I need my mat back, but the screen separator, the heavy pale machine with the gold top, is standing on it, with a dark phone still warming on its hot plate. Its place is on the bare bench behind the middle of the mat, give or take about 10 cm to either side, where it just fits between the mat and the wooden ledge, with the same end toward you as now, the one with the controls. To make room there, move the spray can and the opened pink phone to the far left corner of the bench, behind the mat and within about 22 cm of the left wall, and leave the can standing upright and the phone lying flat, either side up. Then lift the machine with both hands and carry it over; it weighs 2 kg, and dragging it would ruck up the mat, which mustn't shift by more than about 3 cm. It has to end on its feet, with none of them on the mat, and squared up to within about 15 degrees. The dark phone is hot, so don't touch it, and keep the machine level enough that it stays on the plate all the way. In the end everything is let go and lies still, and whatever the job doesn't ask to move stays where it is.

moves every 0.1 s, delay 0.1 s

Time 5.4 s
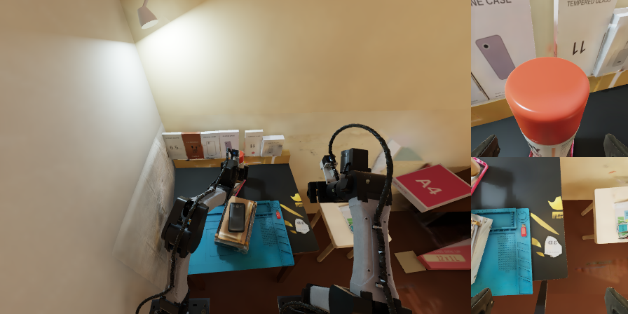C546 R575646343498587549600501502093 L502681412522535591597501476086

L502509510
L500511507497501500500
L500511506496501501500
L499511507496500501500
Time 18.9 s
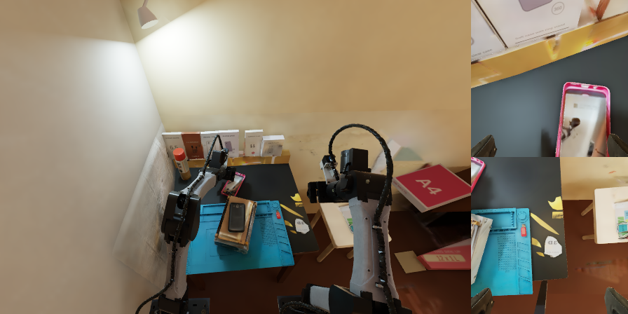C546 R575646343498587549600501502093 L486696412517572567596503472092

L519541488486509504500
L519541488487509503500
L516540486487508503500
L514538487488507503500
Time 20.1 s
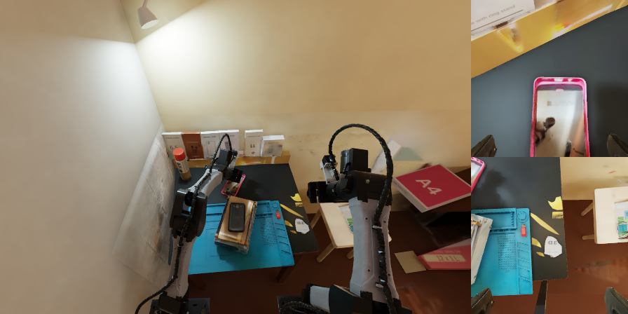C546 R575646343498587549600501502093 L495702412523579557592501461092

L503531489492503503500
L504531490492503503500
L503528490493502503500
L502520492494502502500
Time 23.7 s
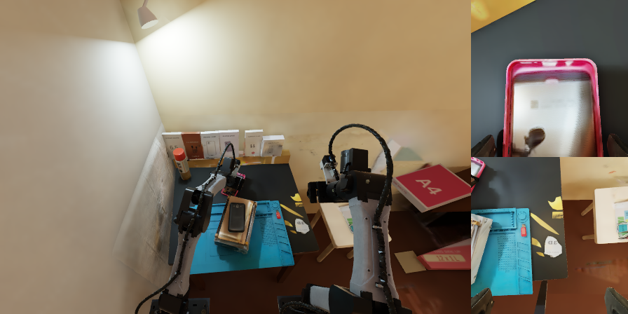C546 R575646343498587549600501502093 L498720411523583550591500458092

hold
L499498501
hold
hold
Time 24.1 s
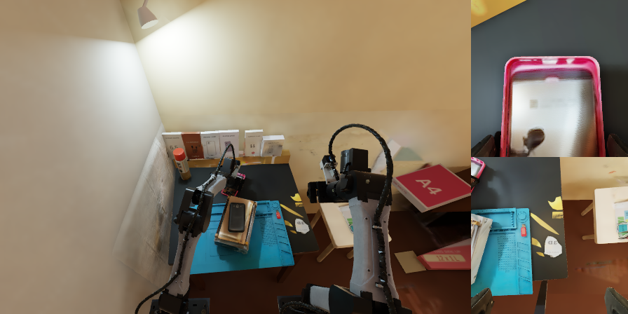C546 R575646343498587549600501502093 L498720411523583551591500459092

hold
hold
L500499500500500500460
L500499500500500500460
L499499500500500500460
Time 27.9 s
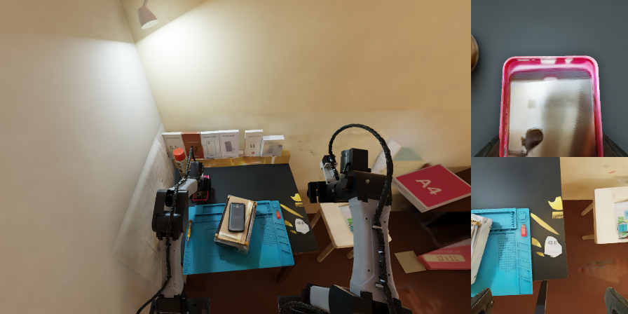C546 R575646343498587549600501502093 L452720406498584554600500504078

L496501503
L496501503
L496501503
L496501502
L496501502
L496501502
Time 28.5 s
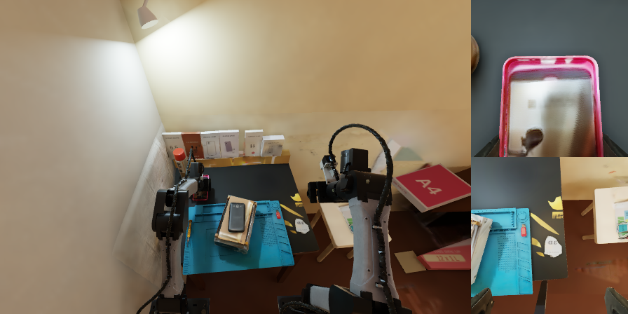C546 R575646343498587549600501502093 L452721406498583555600500504078

L497501502
L497501501
L498501501
hold
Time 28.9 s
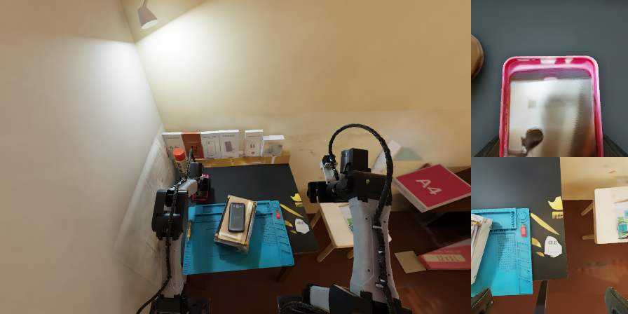C546 R575646343498587549600501502093 L452720407497583556600501505078

L500501500499500500516
L500501500499500500516
L500502500499500500515
hold
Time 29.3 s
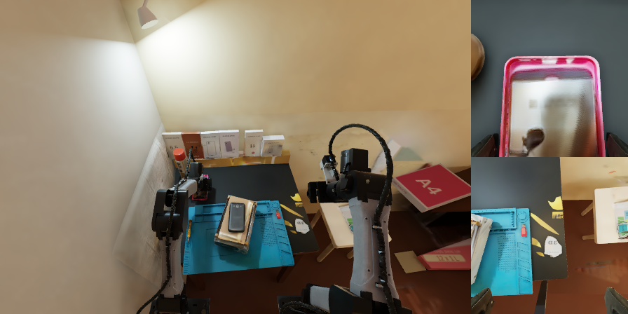C546 R575646343498587549600501502093 L451721407497583556600501505092

hold
hold
hold
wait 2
L501500498
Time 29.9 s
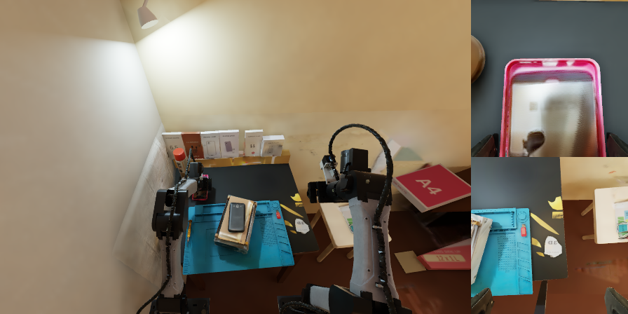C546 R575646343498587549600501502093 L451721407496583556600501505092

L501500498
L501500498
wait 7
R489511499501501506460 L501485495
R479522499501502513460 L501471492
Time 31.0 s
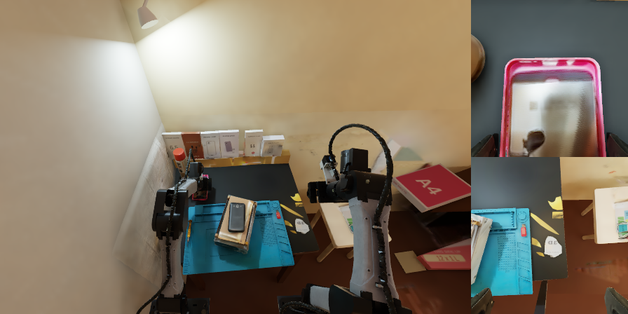C546 R575646343498587549600501502085 L451721407496583556600501505092

R478522499502503514460 L500468491
R473518501504503516465 L504457487502501497500
R471517504507503518473 L507448485504502494500
R473515504506503517490 L508451485504503493500
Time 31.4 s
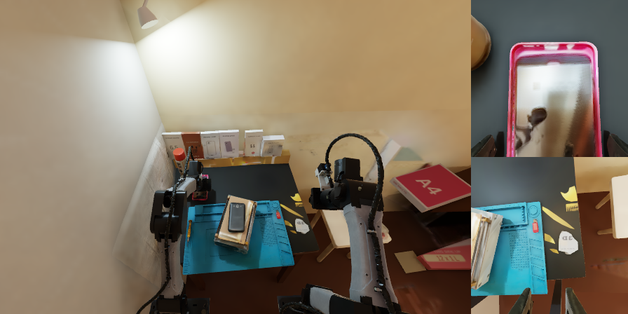C546 R570655341489588547599513499025 L451717402497586551600501505092

R473515504506503517500 L513459478503505489500
R472514507507503518500 L517470470501506486500
R472515505506503518500 L518478465499507484500
R471515504506503519500 L519476465499507483500
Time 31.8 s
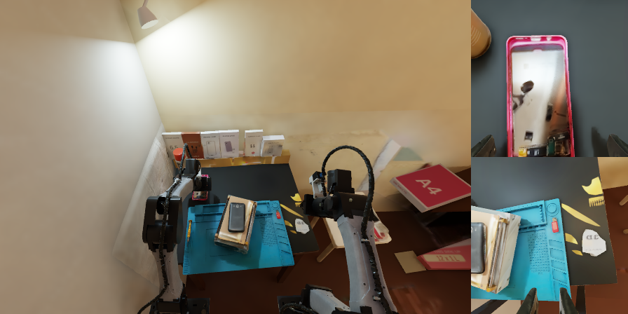C546 R562663340477584549596529496020 L455707395507586550600492500092

R471514506507503519500 L521471467500507481500
R472514505506503518500 L520471469501507482500
R472514506506503518500 L521471468501507481500
R471513507507503519500 L522472466500508480500
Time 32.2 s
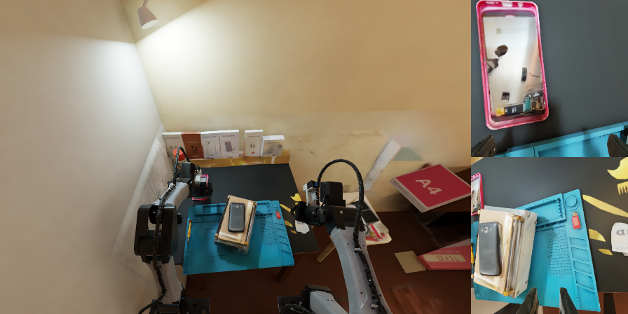C546 R554671339465579551590544493020 L460703383523586546597477495092

R473512506506503518500 L521474467500507481500
R473512506507503519500 L522474465500508481460
R472511508507504520500 L523473463500508480460
R473511507507503518500 L522475465500508481460
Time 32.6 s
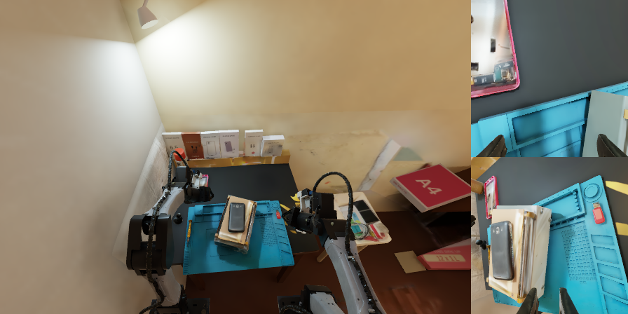C546 R547680338455572553581558490020 L465698373539583541592461490064

R472510507507503519500 L523475464500508480463
R471510509508504520500 L524475463499509479471
R474508508508504519500 L522478466499508481489
R473508509508504519500 L524488469500509480500
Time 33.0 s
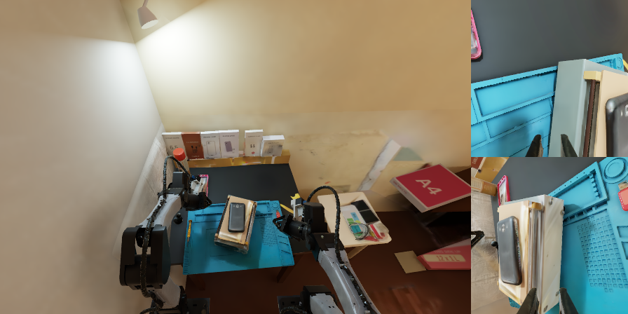C546 R538689337446563555570571487020 L471694362555576534583446487017

R474505511509504519500 L524497474500509481500
R474504511509504519500 L523503477501509482500
R483496511508503514500 L517496489504506486500
R485492513508503512500 L511491499507504490500
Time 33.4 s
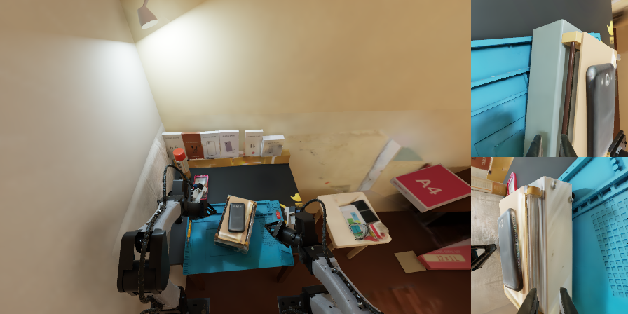C546 R531697336439554558557581485020 L477696352568569525573433487017

R487490514509503511500 L507488504508503493500
R486498510507502510500 L506489504507502495500
R491499507505502507500 L504490503506502496500
R492494508507502506500 L504491503506502496500
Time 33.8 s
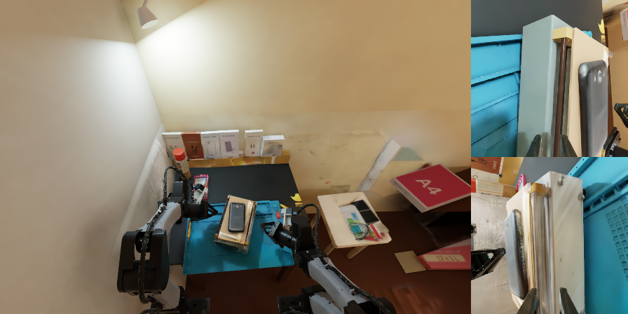C546 R527698338435547560549586486020 L478696352571566525570430485017

R493492508507502505500 L503492502505502497500
R493497507506502505500 L502494501504501498500
R493499506505502505500 L501495501503500499500
R493499505505502505500 L500497501
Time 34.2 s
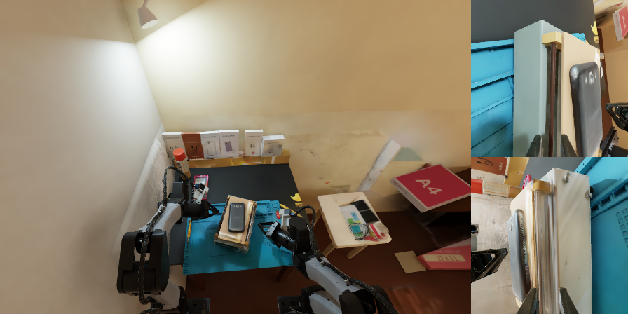C546 R525699339433543561545588488020 L479694352573563526568429481017

R493496505505502505500
R496493506505502504500
R498492505505502503500
R499493504505501502500
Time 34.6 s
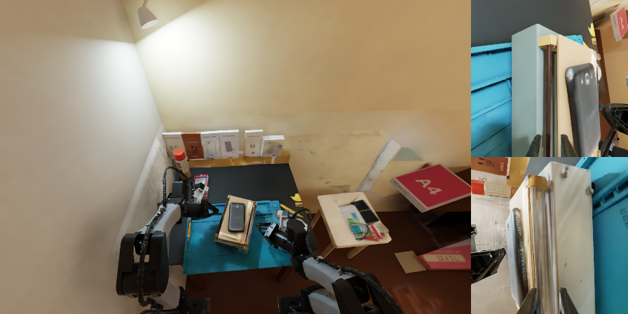C546 R523700339432540562542590488020 L479693353574562527567429479017

R499495502504501501500
R499497502
R500497501
R500498501
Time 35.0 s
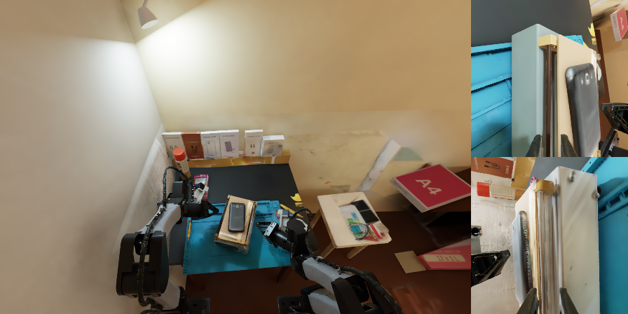C546 R523699340432538563541591490020 L479693353574562527567429480017

hold
hold
hold
hold
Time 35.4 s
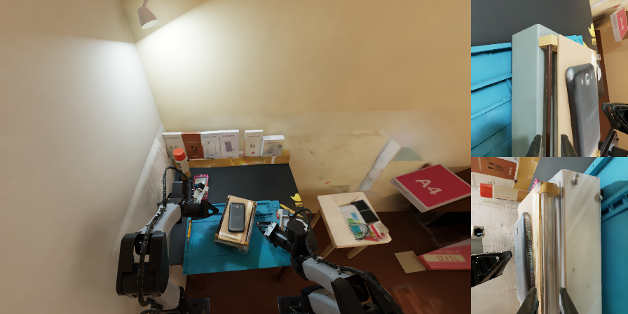C546 R523698340433536564541591491020 L479693353574562528567429480017

hold
hold
R497501502 L501505498
R495502504 L503509497501500501500
R493501506 L504511497
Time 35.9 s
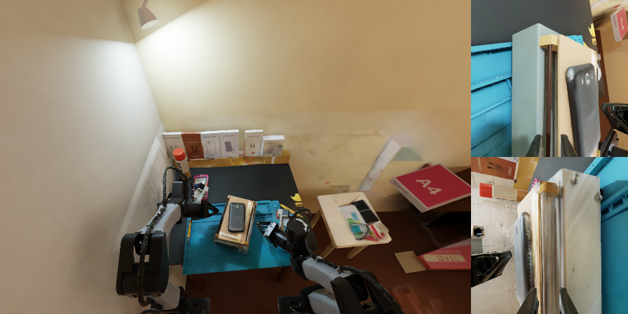C546 R522699340433537564541591491020 L479693353574562527567429480017

R495497508501501499500 L504508499
R495494509 L505505502503500501500
R494492510504501500500 L507504502503501501500
R493493510503501501500 L508505501
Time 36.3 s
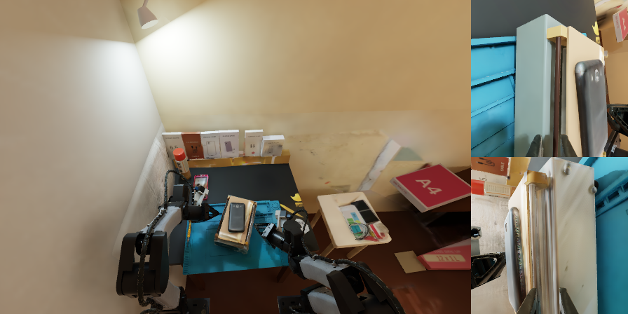C546 R521702340433540563542590488020 L480697351573562528567429481017

R493492510503501501500 L507505501
R493490511504501501500 L506505501
R495489511504501501500 L505504501
R497489510504501501500 L504503501
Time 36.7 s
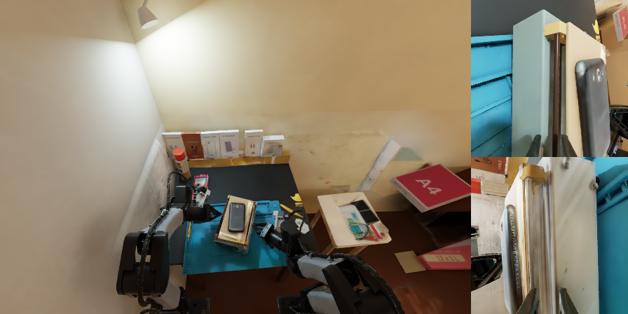C546 R519703340433540562543590488020 L481698351574562528567429481017

R498489509504501501500 L503502501
R498490508503500501500 L502502501
R498490507503500501500 L502502501
R498491507 L502502501
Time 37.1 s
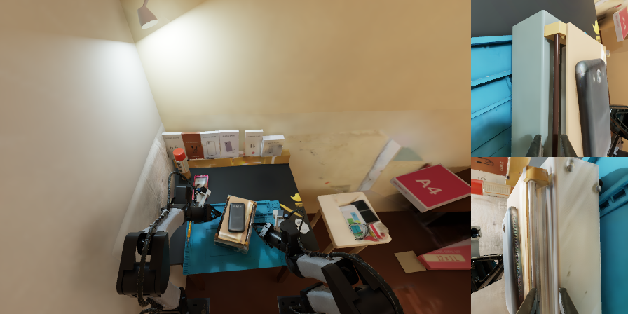C546 R519702341433539563543590489020 L482698351573562528567429480017

R499493506 L502502500
R499496503
R500498502
hold
